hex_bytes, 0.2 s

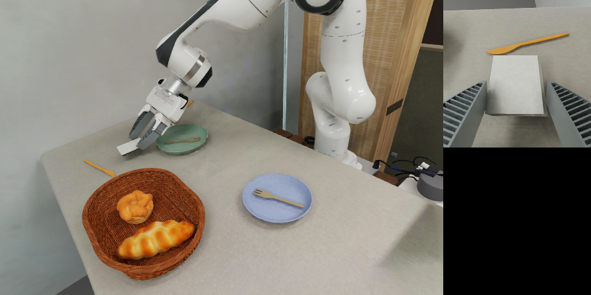R -342 456 769, -66 58 -48, -59 0 81, 72. Camera 514, -6 56 83, 99 11 0

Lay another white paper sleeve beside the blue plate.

84E79C7827F96FB7F538D
